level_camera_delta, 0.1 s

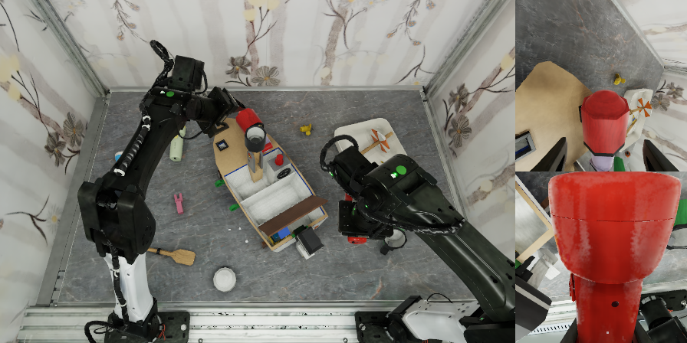R 217 671 186, 6 100 -3, 99 -6 -11, 38. L -67 666 497, 58 71 39, 64 -70 32, 69. Camera 858, 0 89 45, 100 0 0

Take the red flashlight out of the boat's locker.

R510519510508477505462 L500500500500500500501
